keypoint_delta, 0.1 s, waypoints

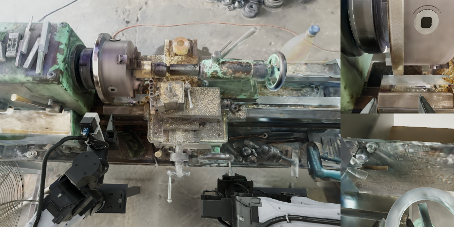R 194 740 19, 13 87 48, -99 12 5, 22. L -203 606 182, 2 23 97, 100 -1 -2, 39. Camera 1709, -1 95 31, 100 1 0

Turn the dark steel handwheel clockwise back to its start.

R457505507524496488535504489 L499499500505502500496501500
